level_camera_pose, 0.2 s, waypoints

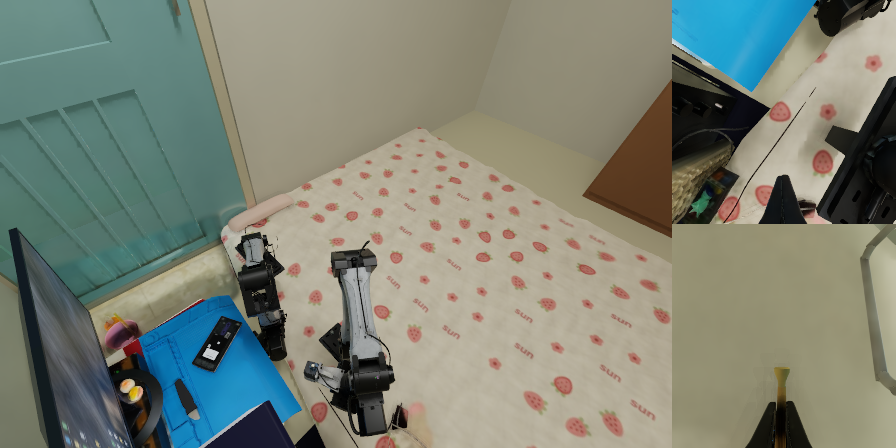R -331 1195 422, -68 65 -33, -70 -43 57, 9. L -3 902 239, -40 91 13, 30 0 95, 0. Camera 997, 0 74 67, 100 0 0
R417799356432565467430457557009 L499725310460591513530500595000

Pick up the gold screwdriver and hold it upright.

R417794350426554460433447551000
